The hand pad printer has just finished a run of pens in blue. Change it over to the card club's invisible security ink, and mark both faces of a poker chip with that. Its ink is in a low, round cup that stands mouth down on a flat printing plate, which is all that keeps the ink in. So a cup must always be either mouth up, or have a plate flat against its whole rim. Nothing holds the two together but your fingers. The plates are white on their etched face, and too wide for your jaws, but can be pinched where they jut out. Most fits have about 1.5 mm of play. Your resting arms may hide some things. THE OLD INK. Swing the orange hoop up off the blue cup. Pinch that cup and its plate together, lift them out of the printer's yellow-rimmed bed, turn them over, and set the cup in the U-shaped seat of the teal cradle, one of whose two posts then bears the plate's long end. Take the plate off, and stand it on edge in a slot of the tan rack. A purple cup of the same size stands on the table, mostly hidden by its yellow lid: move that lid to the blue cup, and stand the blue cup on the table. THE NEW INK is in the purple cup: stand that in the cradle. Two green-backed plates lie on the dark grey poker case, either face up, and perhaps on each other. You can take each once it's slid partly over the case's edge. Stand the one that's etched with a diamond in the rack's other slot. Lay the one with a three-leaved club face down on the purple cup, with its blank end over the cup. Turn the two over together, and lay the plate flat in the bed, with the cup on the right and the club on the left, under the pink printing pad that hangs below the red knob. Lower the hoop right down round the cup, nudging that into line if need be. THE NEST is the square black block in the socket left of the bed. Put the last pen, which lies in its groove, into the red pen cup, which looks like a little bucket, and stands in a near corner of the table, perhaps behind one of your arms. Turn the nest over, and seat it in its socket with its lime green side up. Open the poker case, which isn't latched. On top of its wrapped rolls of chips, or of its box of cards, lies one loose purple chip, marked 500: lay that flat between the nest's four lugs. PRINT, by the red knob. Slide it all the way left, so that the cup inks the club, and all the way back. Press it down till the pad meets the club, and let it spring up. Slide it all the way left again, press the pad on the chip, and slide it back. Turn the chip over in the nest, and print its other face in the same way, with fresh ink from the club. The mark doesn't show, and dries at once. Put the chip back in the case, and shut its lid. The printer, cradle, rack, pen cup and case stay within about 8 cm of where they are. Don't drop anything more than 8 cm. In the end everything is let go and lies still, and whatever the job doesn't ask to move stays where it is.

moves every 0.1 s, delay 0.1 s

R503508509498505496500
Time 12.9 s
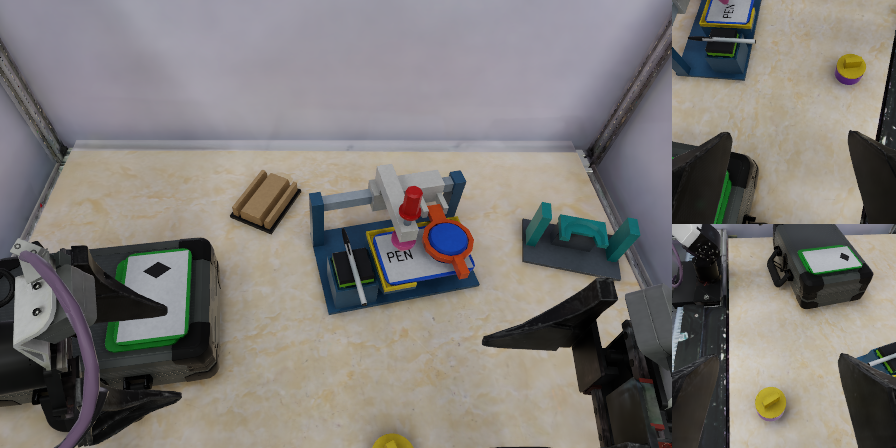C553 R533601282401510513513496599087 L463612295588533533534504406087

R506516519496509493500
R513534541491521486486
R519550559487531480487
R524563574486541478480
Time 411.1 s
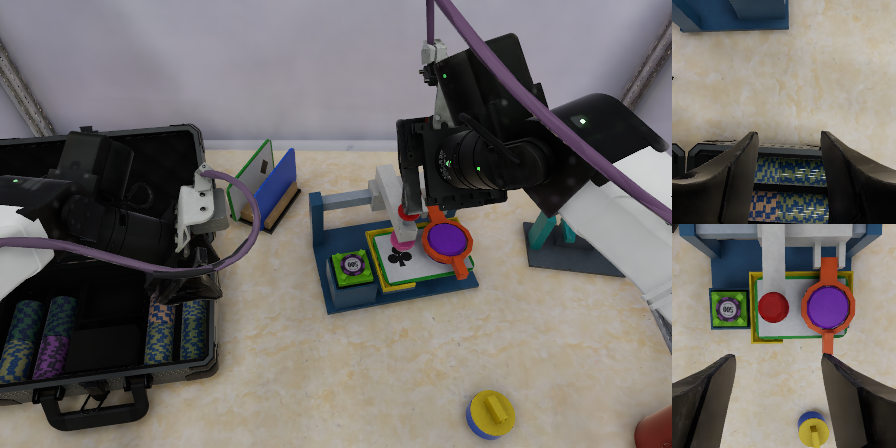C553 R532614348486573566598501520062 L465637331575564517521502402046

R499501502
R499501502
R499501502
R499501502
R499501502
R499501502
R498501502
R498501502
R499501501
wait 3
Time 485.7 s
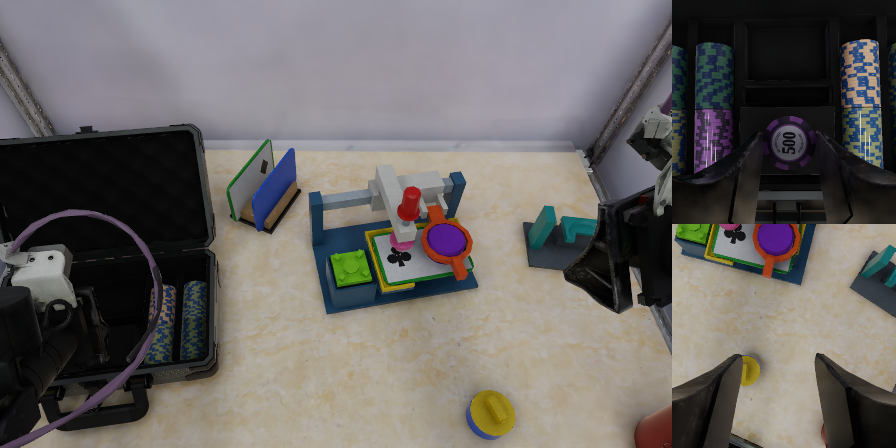C553 R568604319467563570590499543052 L416656321487560579599500515038

L501502499
L501502499
L501502499
L501502499
L501502499
L501502499
L501502499
L501502499
L501505499
L501507499
L501514499
L501516501
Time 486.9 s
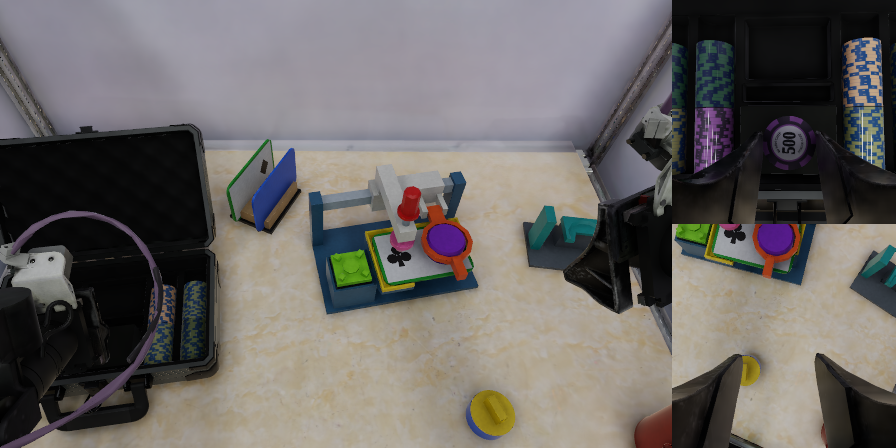C553 R568604319467563570590499543052 L416657320487561578599501516038

L501512502
L500509504
L500504506503501500490
L500505506503501500490
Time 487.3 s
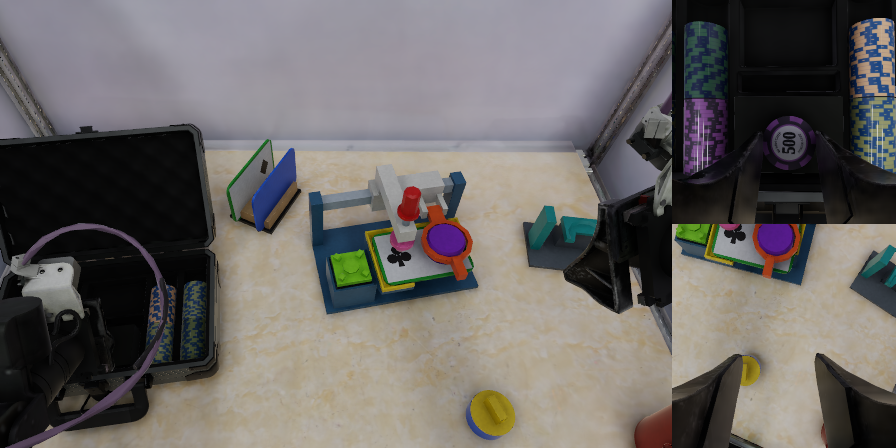C553 R568604319467563570590499543052 L416663319487563577599501516038

L500505504
L499505504
L499505504
L499503504
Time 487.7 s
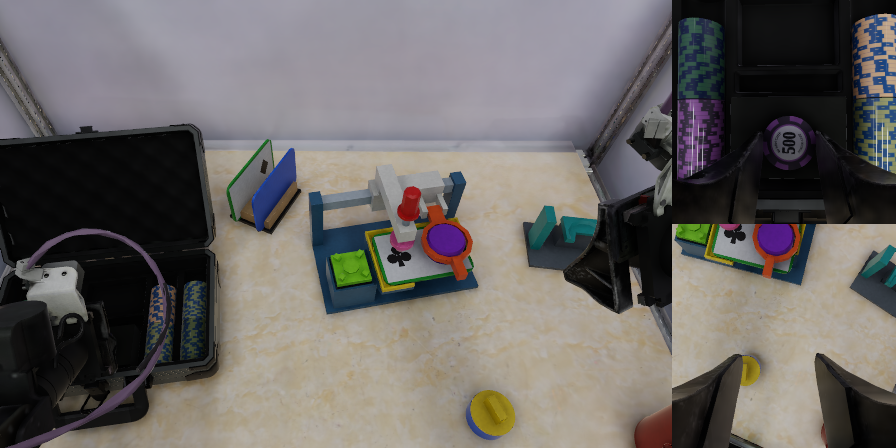C553 R568604319467563570590499543052 L416665320487563577599501516038

L499502503
L499502502
L499503501
L499502501
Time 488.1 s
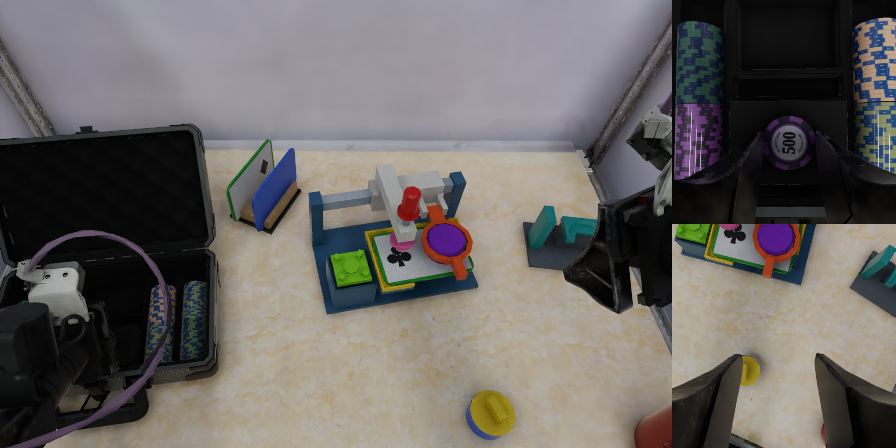C553 R568604319467563570590499543052 L416666321487561578599501516038

L499503500
L499503499
L499503499500500500521
L500503499499501500521
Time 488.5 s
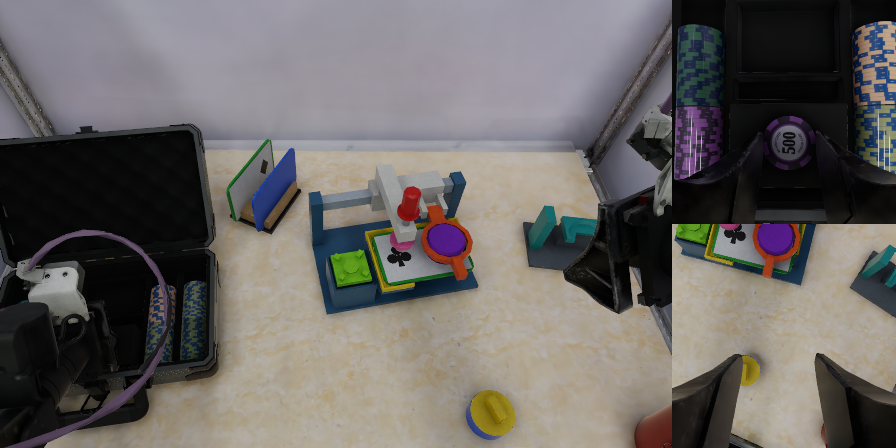C553 R568604319467563570590499543052 L416666321487560579599500516038

L500502498499501500520
L501503498
L501503498
L501503498
